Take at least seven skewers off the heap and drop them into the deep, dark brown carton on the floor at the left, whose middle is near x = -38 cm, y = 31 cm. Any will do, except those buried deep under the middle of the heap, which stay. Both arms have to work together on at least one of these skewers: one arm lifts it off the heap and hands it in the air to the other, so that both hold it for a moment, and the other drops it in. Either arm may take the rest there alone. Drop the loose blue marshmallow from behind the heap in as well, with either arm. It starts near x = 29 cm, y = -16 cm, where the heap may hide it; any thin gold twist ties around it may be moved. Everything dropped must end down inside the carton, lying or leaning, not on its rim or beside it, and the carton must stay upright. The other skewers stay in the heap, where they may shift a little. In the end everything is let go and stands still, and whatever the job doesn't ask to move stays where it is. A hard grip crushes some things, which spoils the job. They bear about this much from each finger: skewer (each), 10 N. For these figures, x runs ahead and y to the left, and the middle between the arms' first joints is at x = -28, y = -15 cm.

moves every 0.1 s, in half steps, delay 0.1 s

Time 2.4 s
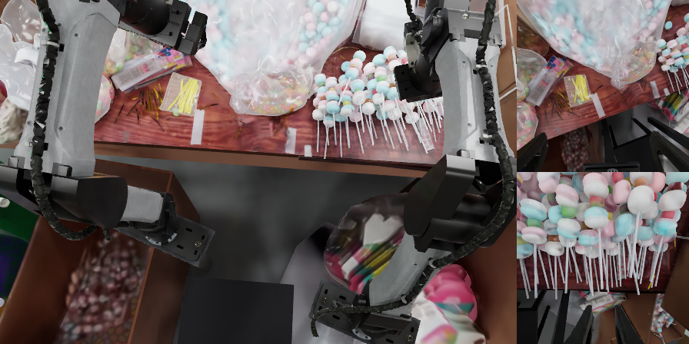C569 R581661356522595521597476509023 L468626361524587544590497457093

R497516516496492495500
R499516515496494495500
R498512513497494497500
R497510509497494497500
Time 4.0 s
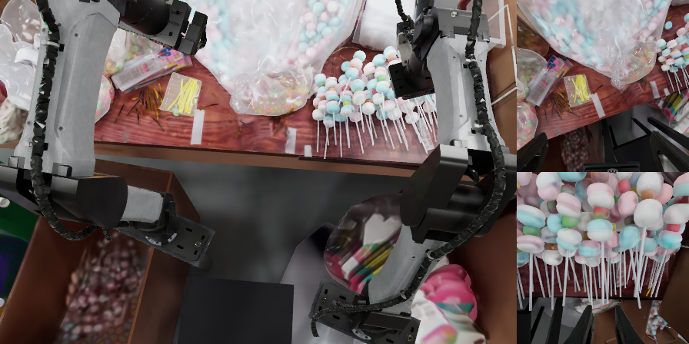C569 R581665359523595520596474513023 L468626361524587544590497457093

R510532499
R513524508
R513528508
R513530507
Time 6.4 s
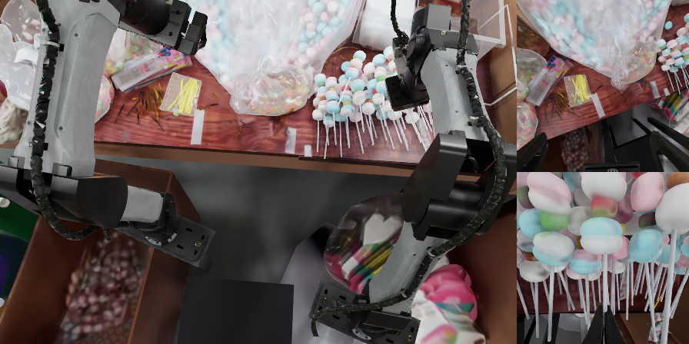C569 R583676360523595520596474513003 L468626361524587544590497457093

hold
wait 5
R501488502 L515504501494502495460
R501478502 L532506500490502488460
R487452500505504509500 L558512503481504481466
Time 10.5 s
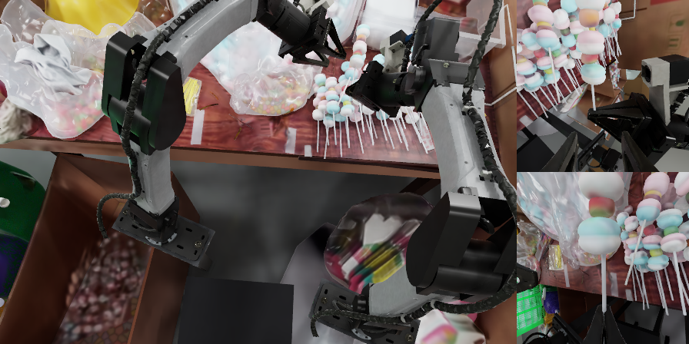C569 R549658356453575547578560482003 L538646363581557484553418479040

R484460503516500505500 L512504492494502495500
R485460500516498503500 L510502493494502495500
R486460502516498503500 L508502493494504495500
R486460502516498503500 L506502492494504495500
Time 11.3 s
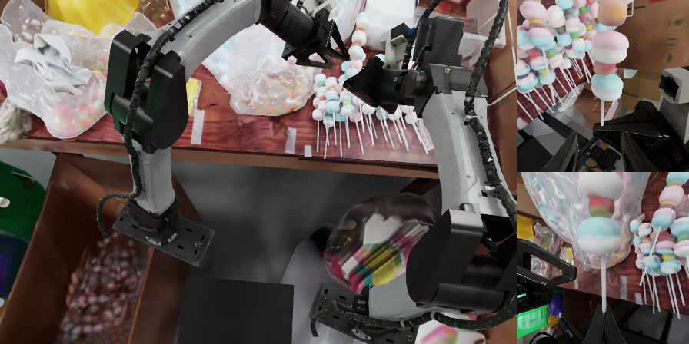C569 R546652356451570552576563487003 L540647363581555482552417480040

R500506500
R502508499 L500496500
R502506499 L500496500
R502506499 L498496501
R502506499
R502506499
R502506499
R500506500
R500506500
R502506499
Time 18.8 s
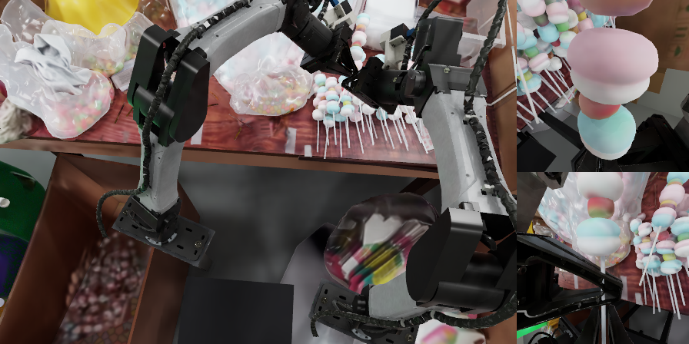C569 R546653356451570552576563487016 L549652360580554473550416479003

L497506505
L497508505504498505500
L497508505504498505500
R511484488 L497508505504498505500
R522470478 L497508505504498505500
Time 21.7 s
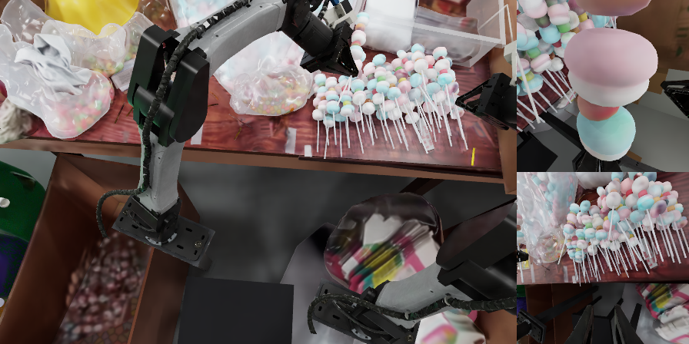C569 R595643339472581551588543480022 L549653360579555474551417478003

R519502488
R512502492
R508500493
R506500492
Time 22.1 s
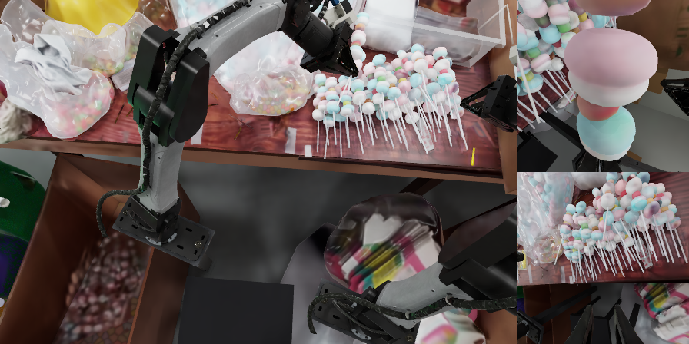C569 R597643339473581551588542480022 L549653360579555474551417478003

R508500491
R506500492
R506500494
R505500496
R501500497
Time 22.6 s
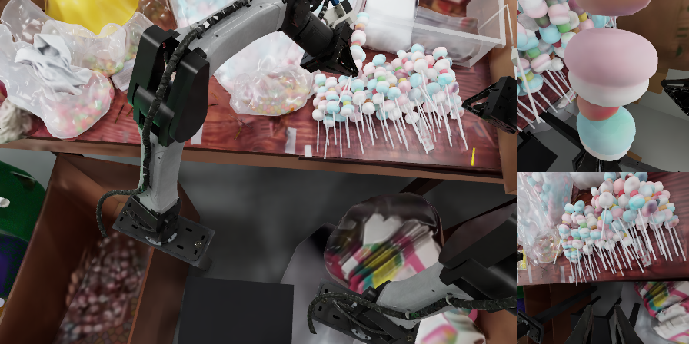C569 R598643338473582551588542479022 L549653360579555474551417478003

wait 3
L495500506500498500500
L479500521499490503500
L453502542498478507500
L421502567495464512500
L382502592495450518500
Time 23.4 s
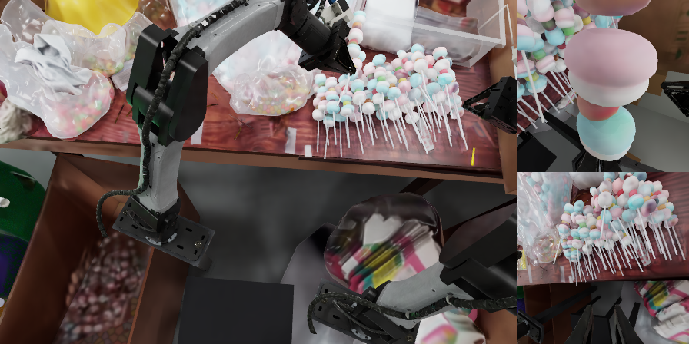C569 R598643338473582551588542479022 L546654363580556477553417482003

L348492603497436524500
L316484600496426528500
L287484590491416532500
L262492577487408533500
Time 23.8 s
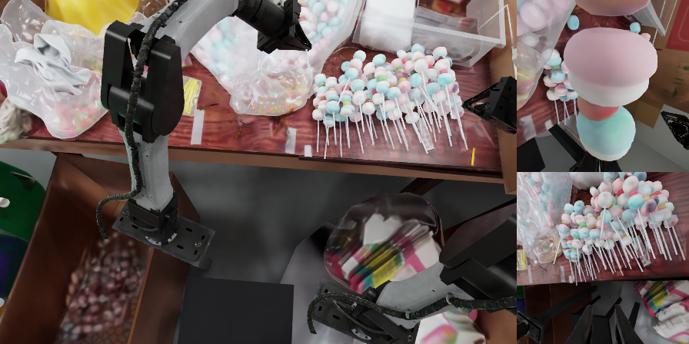C569 R598643338473582551588542479022 L523654380577563500563423503003

L241502557482400535500
L224508529478394536500
L216508498474390536500
L213508463471386534500
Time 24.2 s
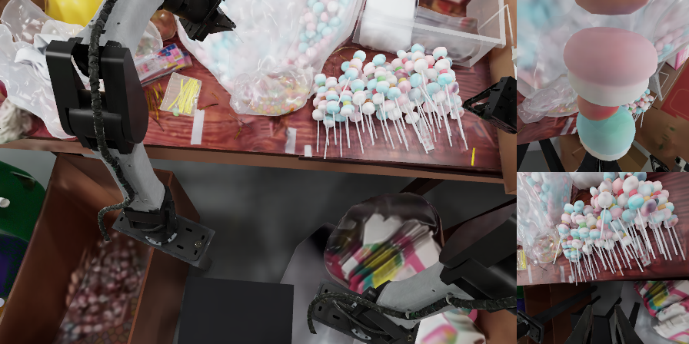C569 R598643338473582551588542479022 L483654391559575530562434543003

L220510425469382533500
L234514389467380529500
L254514358465380528500
L280514335466382525500
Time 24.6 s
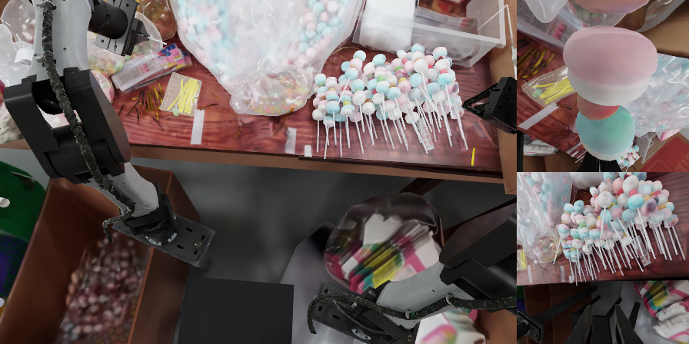C569 R598643338473582551588542479022 L439655382525586545531449580003

L310512317465386522500
L344514304464390520500
L373512299466394517500
L406514301465400515500
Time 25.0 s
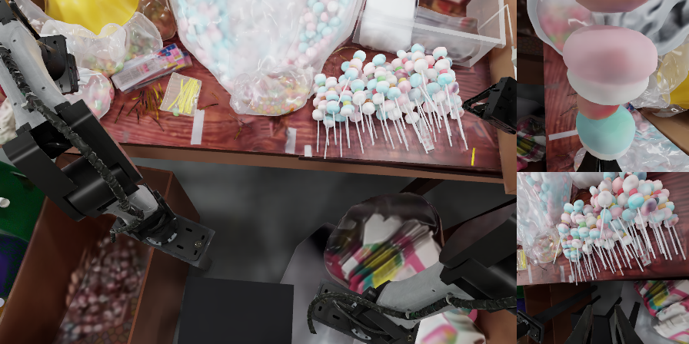C569 R598643338473582551588542479022 L408656357492592538483462591003

L433512309466408513500
L455510325470416512500
L474508345471428509500
L489508367475438508500
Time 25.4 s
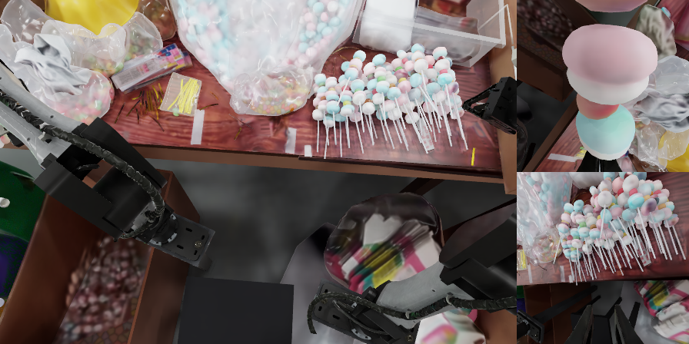C569 R598643338473582551588542479022 L396657332475595519445470578003

L498506394477452505500
L504506421480466504500
L506504446484478503500
L507504462486486502500
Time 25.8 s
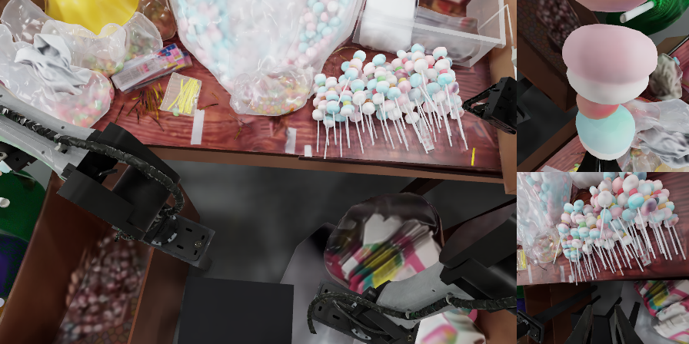C569 R598643338473582551588542479022 L394658320470595507430473567003

L507502468488488502500
L507502470488490502500
L507502470490490501500
L508502472490492503500
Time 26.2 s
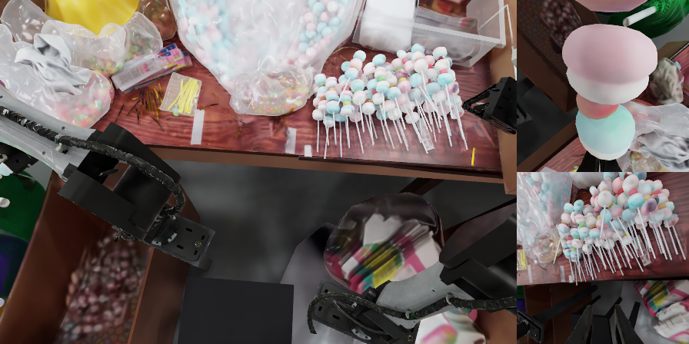C569 R598643338473582551588542479022 L394658319470595505429474566003

L507500475492494502500
L505500484494496502500
L501500491
hold
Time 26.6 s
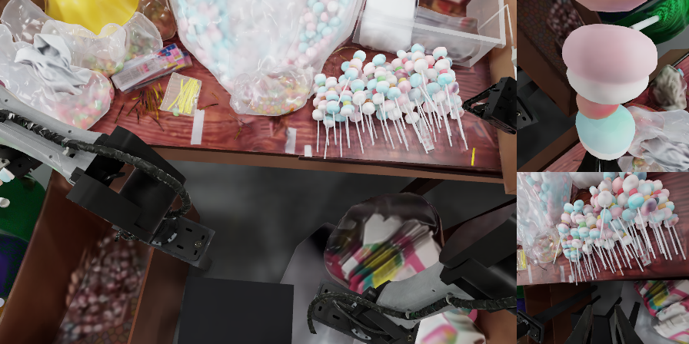C569 R598643338473582551588542479022 L395658316469595501427476564003

hold
hold
hold
hold
L499500503500500500519
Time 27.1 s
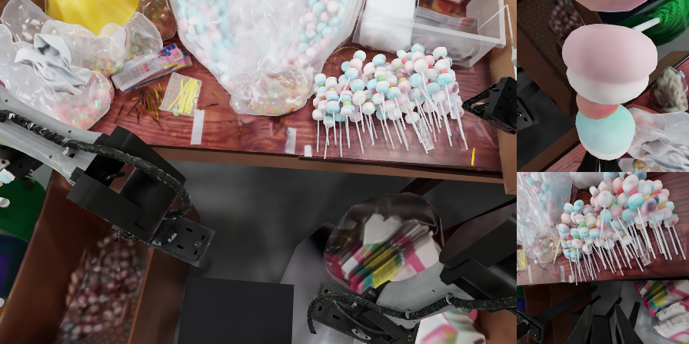C569 R598643338473582551588542479022 L395658315469595500427476564003

L499500503500500500519
L499500503500500500511
hold
hold
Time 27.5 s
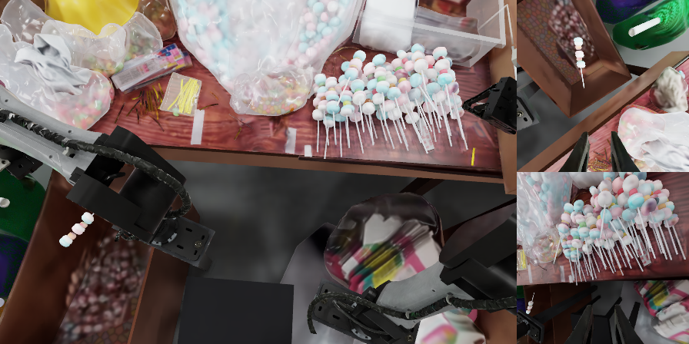C569 R598643338473582551588542479022 L395658315469595500427476564021

hold
hold
hold
hold
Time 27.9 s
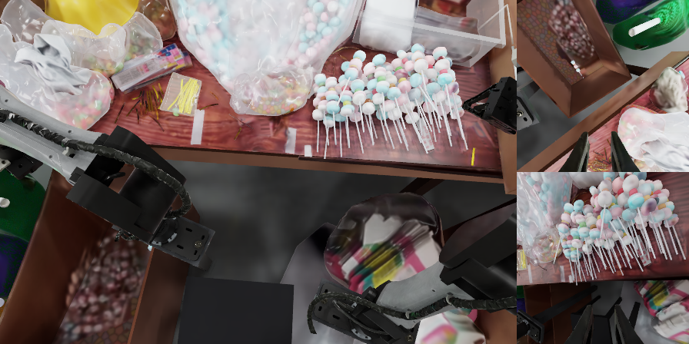C569 R598643338473582551588542479022 L395658315469595500427476564021

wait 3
L499498503500502500500
L498494513500508500500
L497490530498518501500
L495484552498528501500
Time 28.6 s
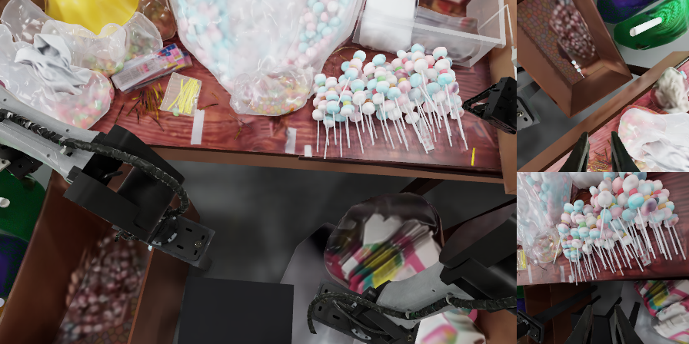C569 R598643338473582551588542479022 L395659316470595500427477565021

L496478573499540503500
L501476588496550501500
L510476604494560502500
L522476621494568502500
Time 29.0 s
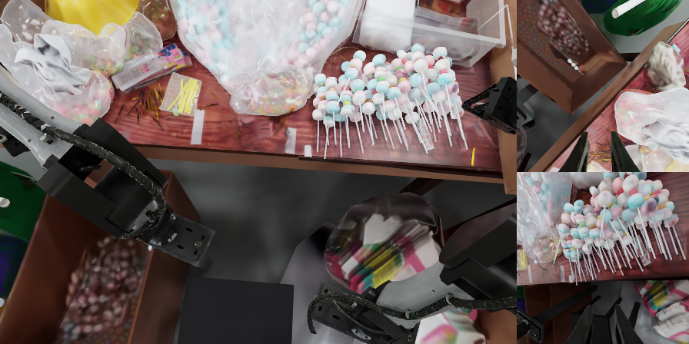C569 R598643338473582551588542479022 L395656328470595505442478578021

L536478633492574502500
L554480642492580502500
L573482651492584502500
L595486654491590505500
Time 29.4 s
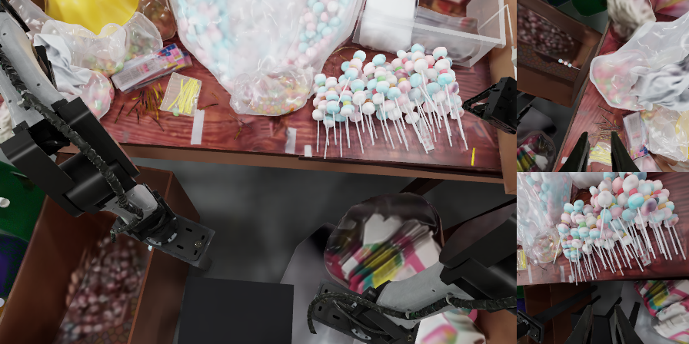C569 R598643338473582551588542479022 L401653351473595514478480595021

L620490655491594505500
L646494649492596507500
L670500639492598507500
L692506624492600507500
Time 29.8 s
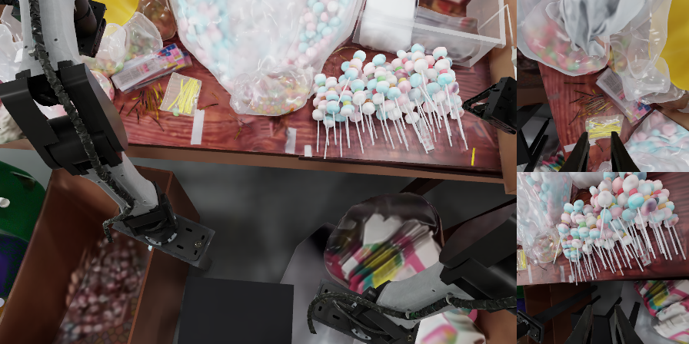C569 R598643338473582551588542479022 L423652378480595523528483595021

L711512603492600509500
L728518579492600509500
L739522552493600511500
L746526527495598510500
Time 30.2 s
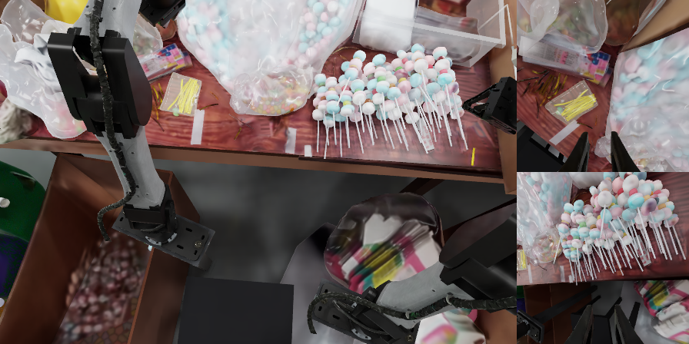C569 R598643338473582551588542479022 L460655395491596528574487566021

L744530500495596510500
L738532475497592509500
L727534453497586509500
L710536434499582509500
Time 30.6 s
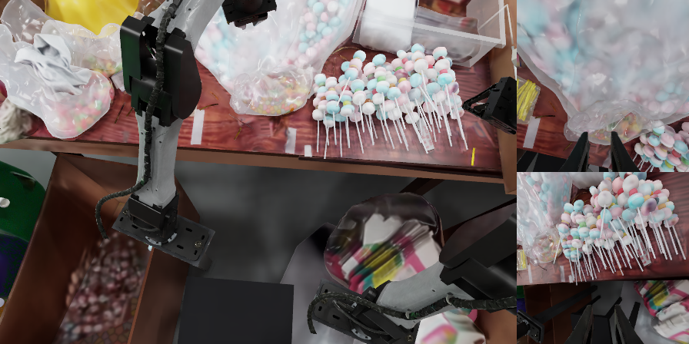C569 R598643338473582551588542479022 L501660395502596529597492521021

L691538421499576509500
L668536413499568509500
L645532416501560508500
L620530422500552506500
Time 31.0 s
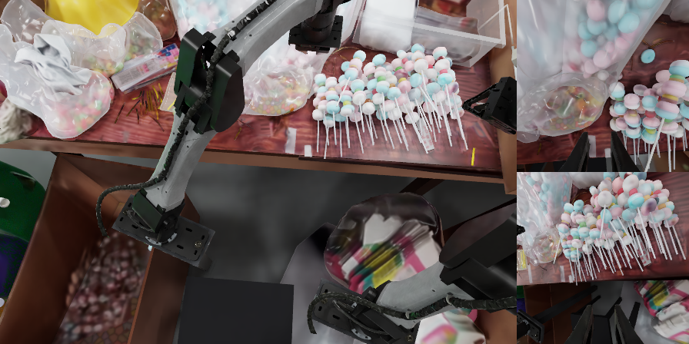C569 R598643338473582551588542479022 L534666381510596526598495481021

L590526432500544506500
L563522447500534506500
L540514466499524504500
L517508488501512502500
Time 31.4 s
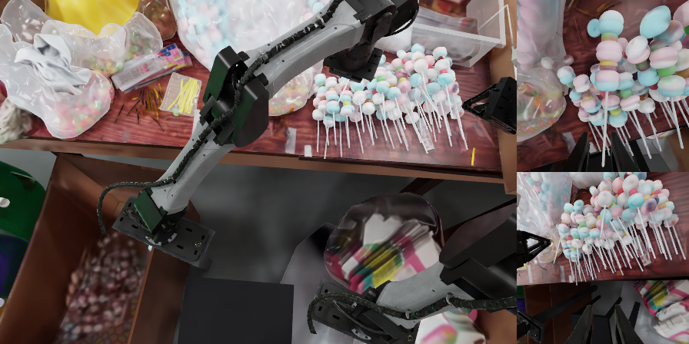C569 R598643338473582551588542479022 L550670369513596523591497459021

L506506498501506502500
L501506502
L503506501
L502506499
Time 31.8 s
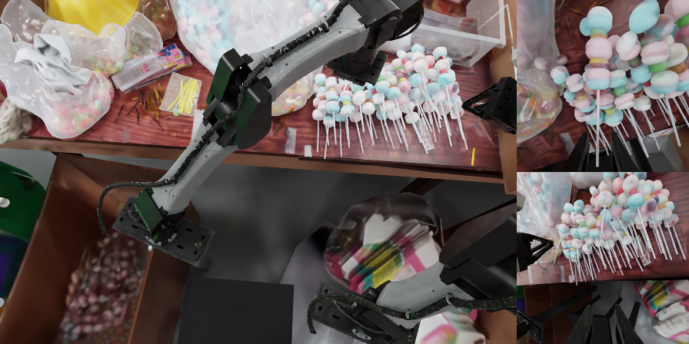C569 R598643338473582551588542479022 L551670368513596524590498457021

L502506499
L502506499
L501506502
L502506499
L502504499
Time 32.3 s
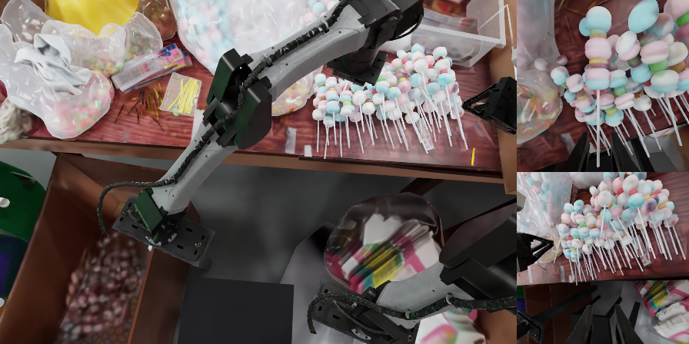C569 R598643338473582551588542479022 L551670368513596523590498456021

hold
hold
hold
hold
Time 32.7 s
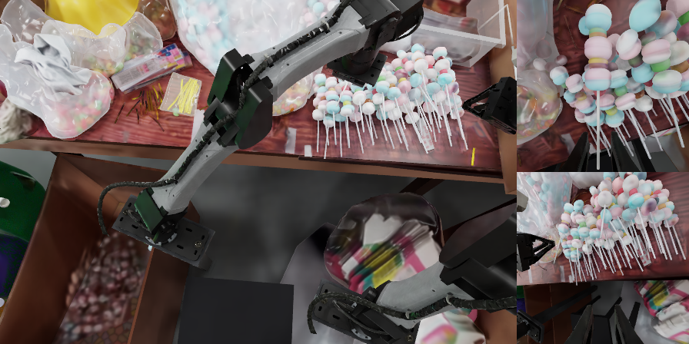C569 R598643338473582551588542479022 L551671368513596523590499455021

hold
L502510508
L503522516499502498500
L505534517
L503542516
L502542514
L506534511
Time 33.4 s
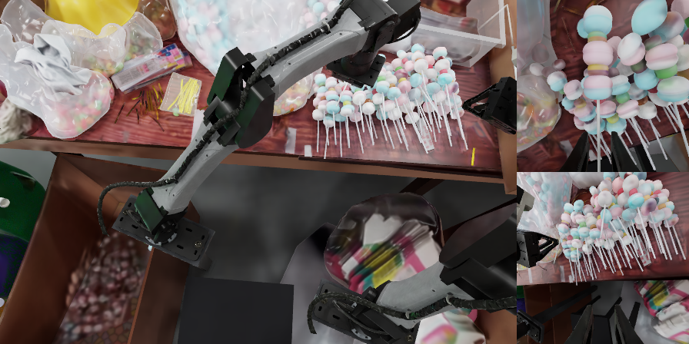C569 R598643338473582551588542479022 L551674370513596523589499455021

L505524509
L502520508
L500522506
L500524506
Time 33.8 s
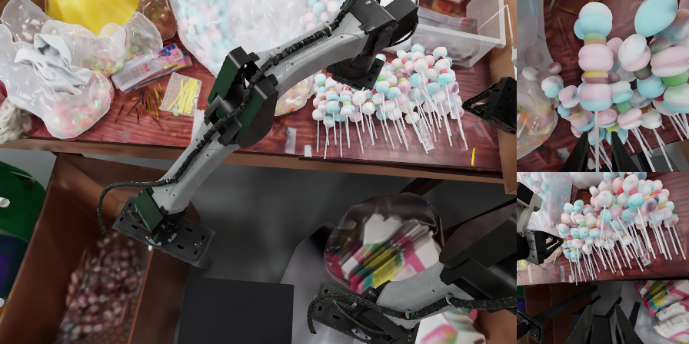C569 R598643338473582551588542479022 L552678371513596524589499454021

L500520506
L500516506
L499514504
L497514503
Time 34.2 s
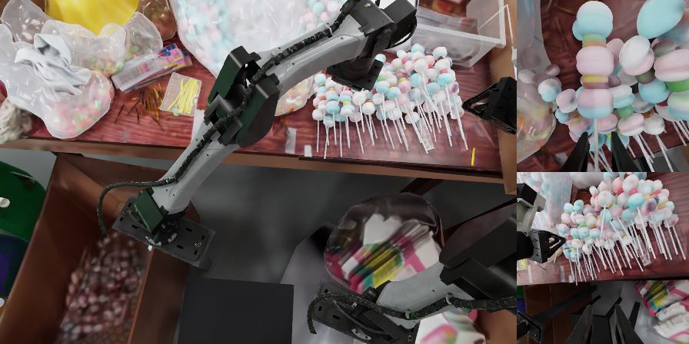C569 R598643338473582551588542479022 L553679371514596524589499454021

L496514501
L496512501
L496512501
L496512501
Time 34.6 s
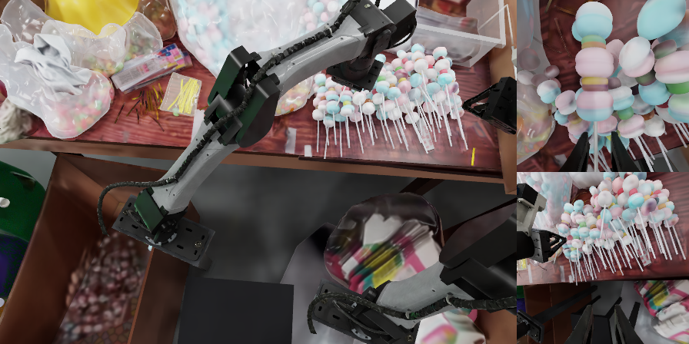C569 R598643338473582551588542479022 L553680372514596524589498454021

L496508501
hold
hold
hold
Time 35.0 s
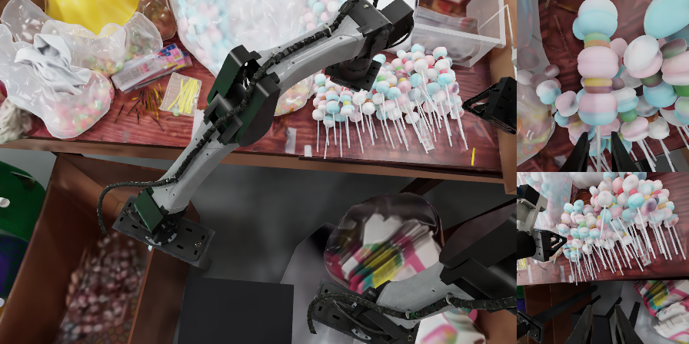C569 R598643338473582551588542479022 L552681372514596523589498455021

hold
L500502500500500500484
L500502500500500500484
L500500500500500500494
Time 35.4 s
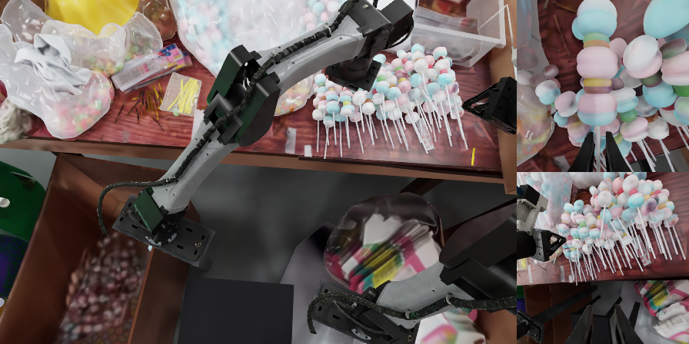C569 R598643338473582551588542479022 L552681372514596523589498455008

hold
hold
hold
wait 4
L500500500500500500514
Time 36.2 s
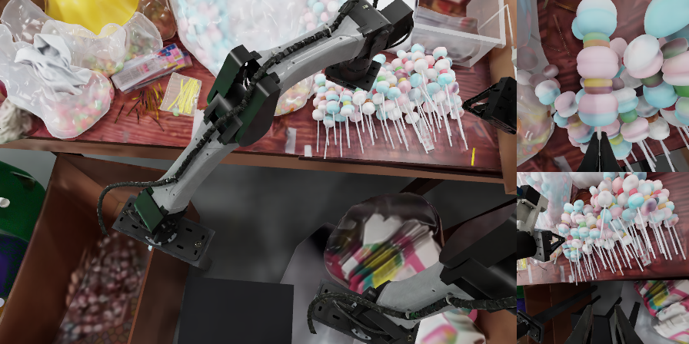C569 R598643338473582551588542479022 L552681372514596523589498455003

L500498500500500500514
L500500500500500500508
hold
hold
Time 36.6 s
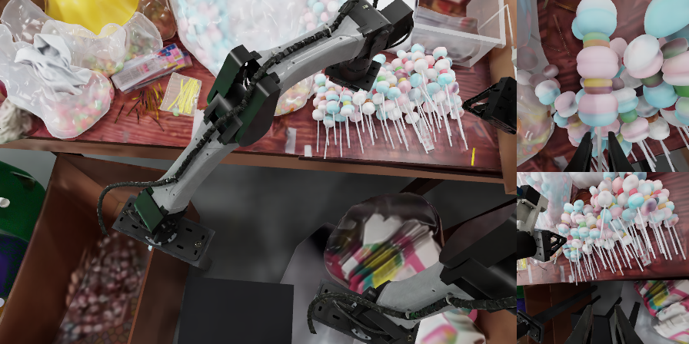C569 R598643338473582551588542479022 L552681372514596523589498455016

hold
L500498500500500500489
L500498500500500500489
hold
hold
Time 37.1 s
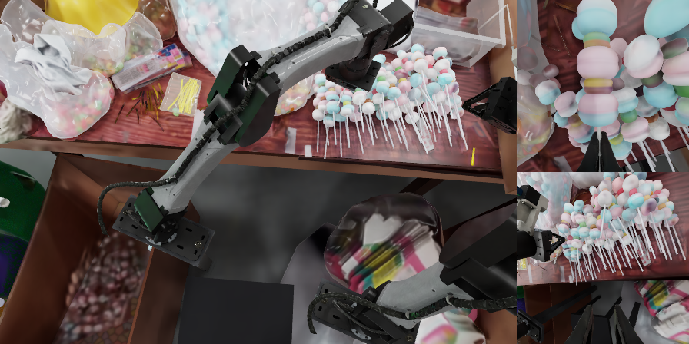C569 R598643338473582551588542479022 L552681372514596523589498455003

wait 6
L500490500
L500480500
L497458497
L489444491503500497500
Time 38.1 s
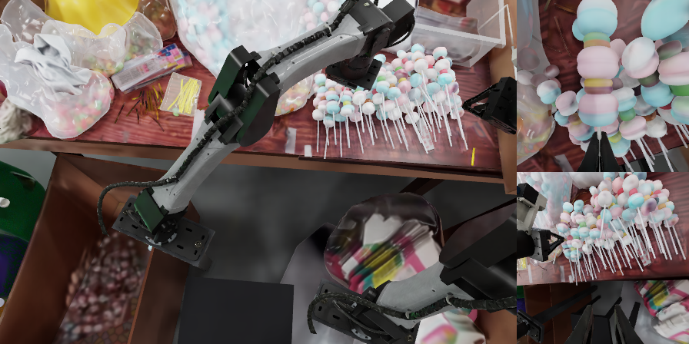C569 R598643338473582551588542479022 L553679372514596523589498455003

L477438482505500494500
L466436473506500494500
L474432479509500489500
L494432494512500486500
